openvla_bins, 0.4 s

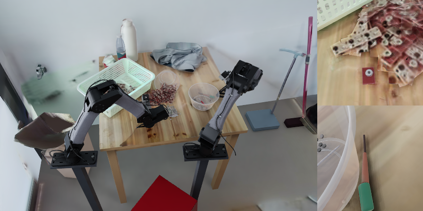R 347 -68 1459, -76 21 62, 50 -43 76, 31. L -74 37 1398, -15 -23 96, 99 -8 14, 11. Camera 1064, 0 -68 -73

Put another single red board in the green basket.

128 128 128 128 128 128 85 128 128 128 128 128 128 0
